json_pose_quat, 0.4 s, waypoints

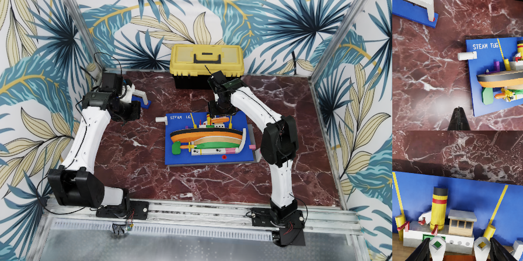R 404 -66 116, 24 8 -97, 22 -98 -2, 62. L 312 259 223, 42 -23 -88, -2 -97 24, 0. Camera -179 10 979, 50 2 -87, 5 -100 1
{"right": {"position": [0.404, -0.066, 0.116], "rotation": [0.025, -0.986, -0.107, -0.122], "gripper": 0.062}, "left": {"position": [0.312, 0.259, 0.223], "rotation": [0.121, 0.969, 0.017, 0.216], "gripper": 0.000}}

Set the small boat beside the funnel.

{"right": {"position": [0.393, -0.006, 0.104], "rotation": [0.009, -0.990, -0.047, -0.131], "gripper": 0.021}, "left": {"position": [0.312, 0.258, 0.223], "rotation": [0.121, 0.969, 0.016, 0.216]}}
